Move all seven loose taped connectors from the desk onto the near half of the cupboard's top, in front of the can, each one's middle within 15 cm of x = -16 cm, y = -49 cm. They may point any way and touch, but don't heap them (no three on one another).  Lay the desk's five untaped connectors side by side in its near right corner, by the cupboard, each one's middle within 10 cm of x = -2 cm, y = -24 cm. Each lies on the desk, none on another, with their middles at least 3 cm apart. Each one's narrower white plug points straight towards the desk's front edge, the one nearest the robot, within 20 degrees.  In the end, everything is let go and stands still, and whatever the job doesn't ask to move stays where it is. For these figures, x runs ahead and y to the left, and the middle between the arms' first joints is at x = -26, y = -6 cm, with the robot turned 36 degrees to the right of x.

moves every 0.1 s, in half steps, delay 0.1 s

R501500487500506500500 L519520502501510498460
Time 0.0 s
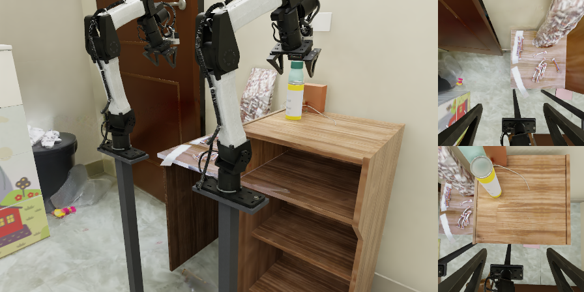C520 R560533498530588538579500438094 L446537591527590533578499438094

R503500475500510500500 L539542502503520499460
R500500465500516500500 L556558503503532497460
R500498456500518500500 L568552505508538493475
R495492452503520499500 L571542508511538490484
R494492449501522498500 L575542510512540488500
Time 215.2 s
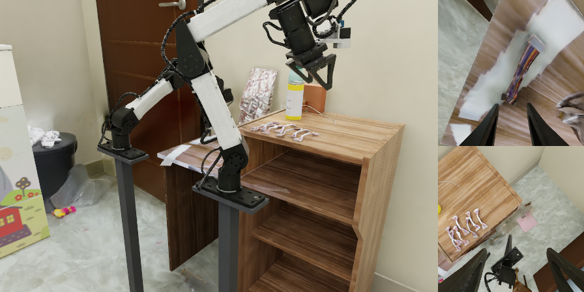C520 R563532450547588508518500402094 L496623623501600501600499491044

L493538492493502506500
L494532495496502505500
L498514499
L500500500
L500500500
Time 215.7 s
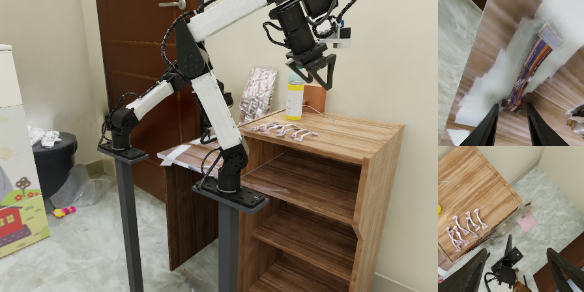C520 R563532450547588508518500402094 L496627622499600499599501490044

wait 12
L498500499500500500495
L498500499500500500495
L498500499500500500494
L499500497500500500494
L499500497500500500494
L499500497500500500494
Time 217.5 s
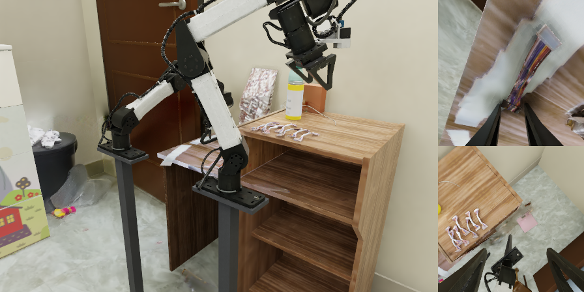C520 R563532450547588508518500402094 L496627622499600499599500490035

L498500499500500500494
L498500499500500500494
L498500499500500500494
L498500499500500500494
L498500499500500500495
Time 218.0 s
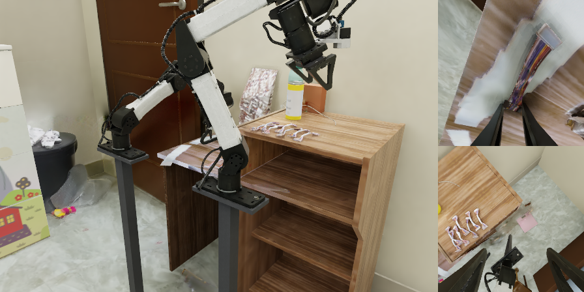C520 R563532450547588508518500402094 L496627622500600499599500490029

L499500497500500500507
L499480497
L498458499
L498446499
L498432499
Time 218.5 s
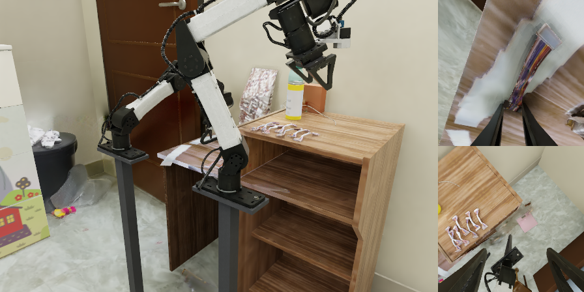C520 R563532450547588508518500402094 L495627622499600499599501490029

L502432501
L506438507
L507444508
L507448508504500495500
L508448510504500495500
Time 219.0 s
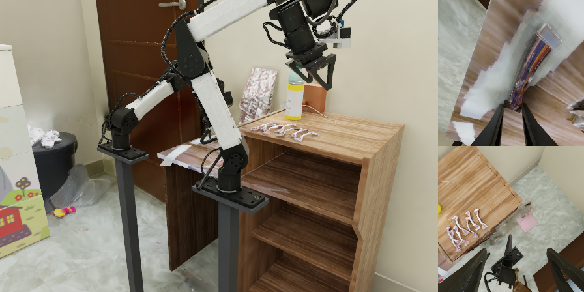C520 R563532450547588508518500402094 L494626621497600496599503490029

L510448511505500494500
L510454511505500494500
L506466505
L505476504
L503490503
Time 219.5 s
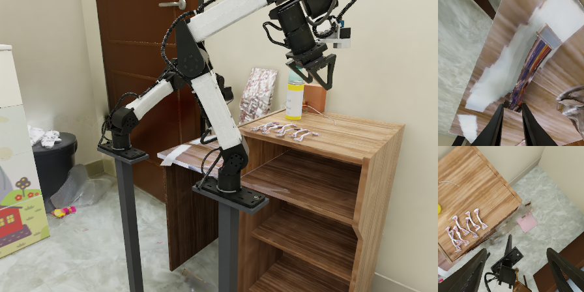C520 R563532450547588508518500402094 L495620622499600498599501490029

L500498500
hold
hold
L487498475500516500500
L475492449500530500500
L467486432503542499500
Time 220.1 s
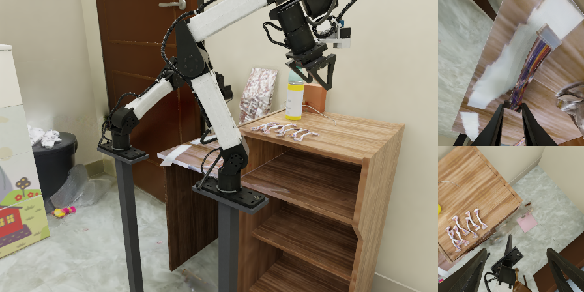C520 R563532450547588508518500402094 L493619619498600497599502487029

L478482437507550494500
L490488440508554493500
L491498439508556493500
L497510459505584494500
L504514482504610495500
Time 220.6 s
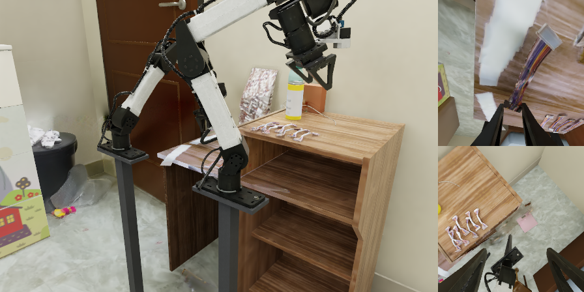C520 R563532450547588508518500402094 L485613605497600496591501459029

L514516504505632494500
L511518505504644495500
L506518501503650499500
L505518498501654498500
L505518498501656498500
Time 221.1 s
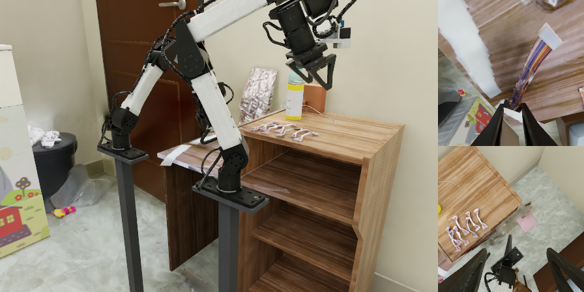C520 R563532450547588508518500402094 L485612604499600498537499407029

L503518497501656498500
L505518498501656498500
L503518497500656500500
L503518497500656500500
L503518497500656500500
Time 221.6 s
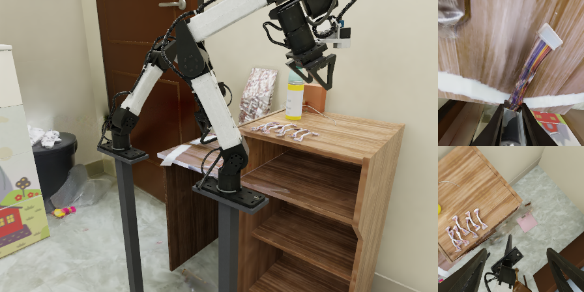C520 R563532450547588508518500402094 L485612605499600498448498414029

L512518475499626508500
L521516453497596516500
L528516434498574523500
L526516424499560530500
L514518425500552533500
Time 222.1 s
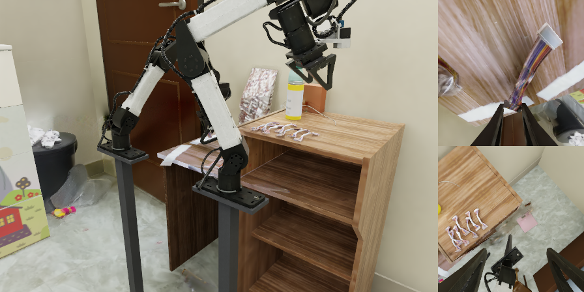C520 R563532450547588508518500402094 L491611598496600499406496465029

L504522429501546538500
L498528431503544541500
L498530431505542542500
L495538429507542543500
L492540430506542545500
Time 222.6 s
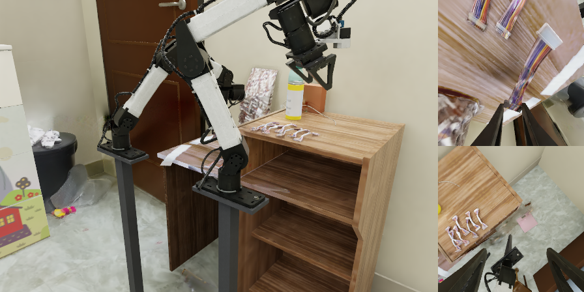C520 R563532450547588508518500402094 L499608584486599507401486494029

L490542434508542545500
L492542439511542544500
L481542459509530537500
L474556475507522532500
L472566489505514528500
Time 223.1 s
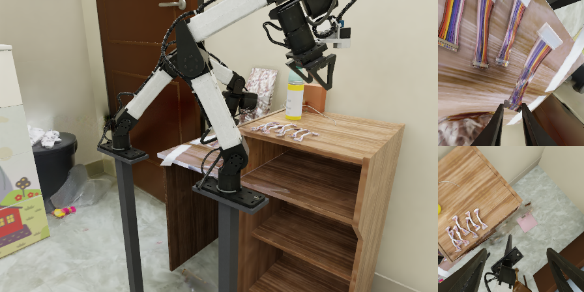C520 R563532450547588508518500402094 L503610571476596517405473517029

L470576493505512528500
L469574495504510526500
L474570495503508521500
L477566496503506517500
L475568497502506519500
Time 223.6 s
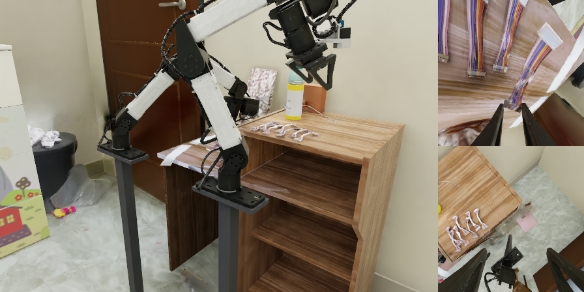C520 R563532450547588508518500402094 L503614570473594520407469520029

L473568497502506519500
L471568496502506519500
L471568496502504519500
L473564497502504519500
L473564497502504519500
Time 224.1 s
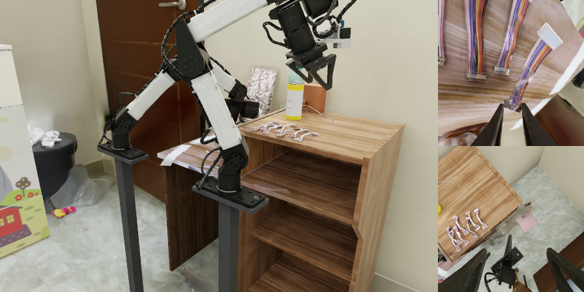C520 R563532450547588508518500402094 L503617570473594520407469520029

L471562496502504519500
L471558496502504519500
L471556496502504519500
L469556495502504519500
L469554495502504519500
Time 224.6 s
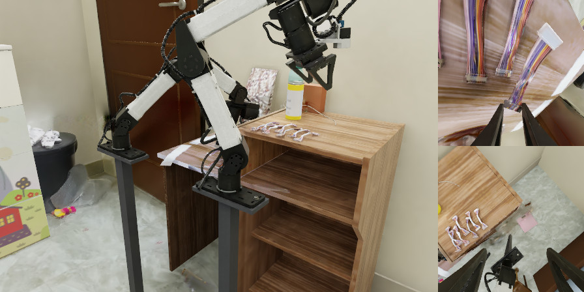C520 R563532450547588508518500402094 L503618570473594520407469520029

L469554495502504519500
L468552494502504521500
L471548496501504518500
L479530497501502512500
L491510500
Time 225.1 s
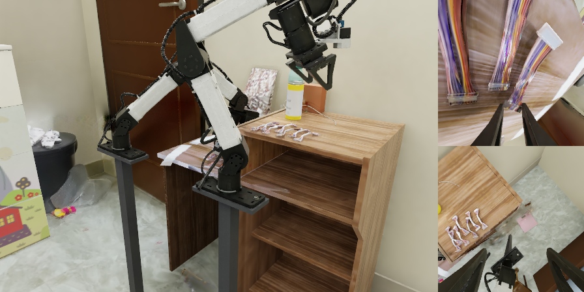C520 R563532450547588508518500402094 L500624570466592521410462521029

hold
L502496501
L503498499
hold
L503498499
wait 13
L502498501500500500514
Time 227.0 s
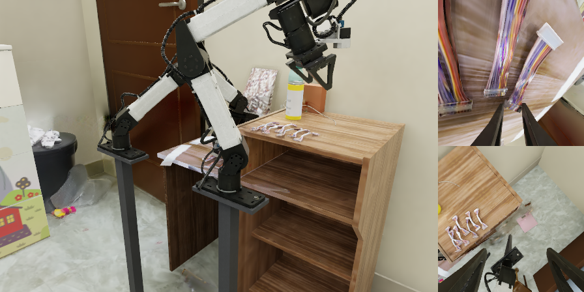C520 R563532450547588508518500402094 L499625570465591522411461522029

L502498501500500500509
hold
hold
hold
hold
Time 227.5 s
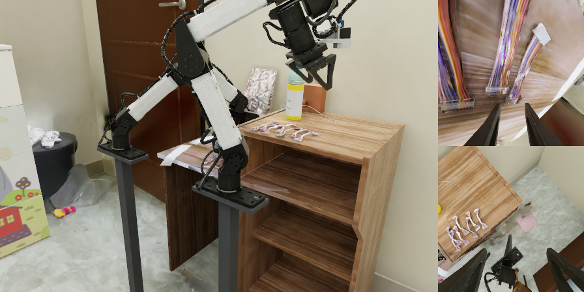C520 R563532450547588508518500402094 L500625570466591522410461522038

hold
L506474492
L516450485
L511428476494492495500
L497418468488482492500
L474416464481470485500
L474404464478462477500
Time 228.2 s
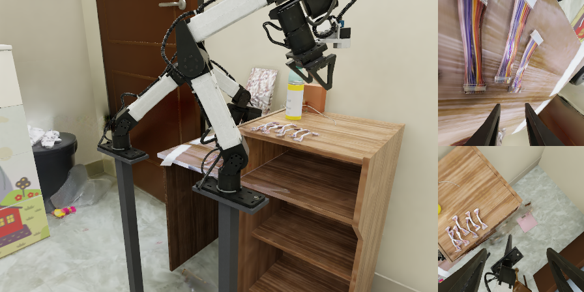C520 R563532450547588508518500402094 L502618568467592520409463520038

L471404463476458470500
L466412463475456469500
L463424466473454468500
L469428466474454466500
L479428464476454461500
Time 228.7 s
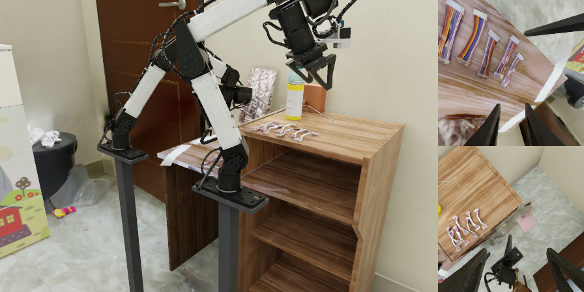C520 R563532450547588508518500402094 L497602561479598503402479504038

L485426465479454455500
L498446475483466464500
L508468486488476473500
L518488495493484481500
L512498497494488489500
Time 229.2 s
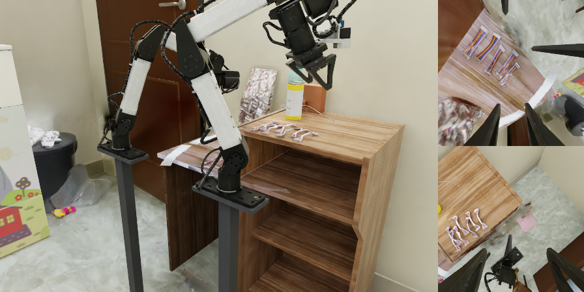C520 R563532450547588508518500402094 L493592557495600493401494487038

L511498500494490489500
L509496500494492489500
L506496501496494489500
L506492501499496493500
L506490501501498494500
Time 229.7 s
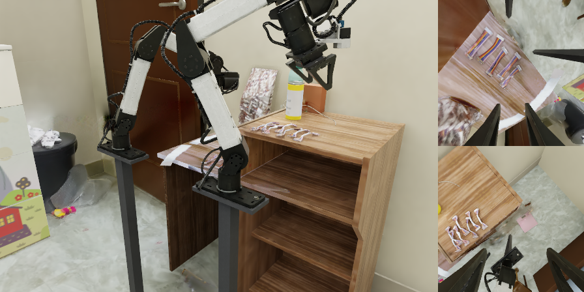C520 R563532450547588508518500402094 L493593556498599490401496483038

L506492501
L502496501
hold
hold
hold
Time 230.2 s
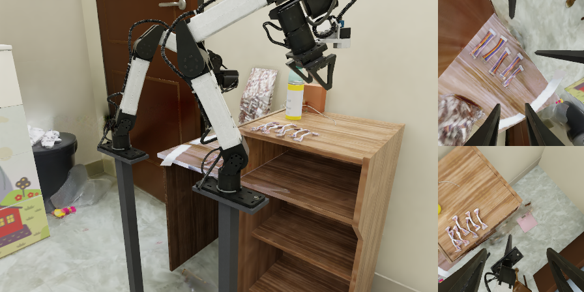C520 R563532450547588508518500402094 L494592556500600490402498482038

hold
hold
hold
hold
hold
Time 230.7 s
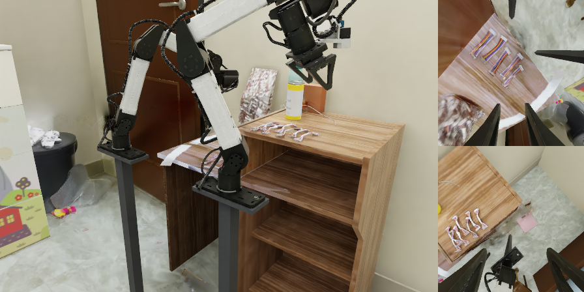C520 R563532450547588508518500402094 L494592556500600490402499482038

hold
hold
hold
hold
hold
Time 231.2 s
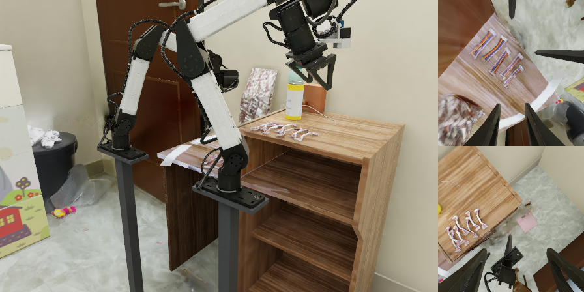C520 R563532450547588508518500402094 L494592556500600490402499482038

done
